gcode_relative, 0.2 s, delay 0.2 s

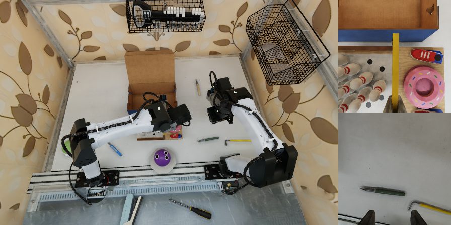R 219 -263 145, 16 5 -99, 26 -96 0, 40. L 207 -19 162, 48 3 -88, -1 -100 -4, 6. Camera -141 -33 889, 48 -2 -88, -6 -100 -1

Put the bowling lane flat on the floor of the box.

T2 G91 G1 X21.7 Y2.7 Z4.6 A-0.3 B-0.1 C-0.1 S0.0
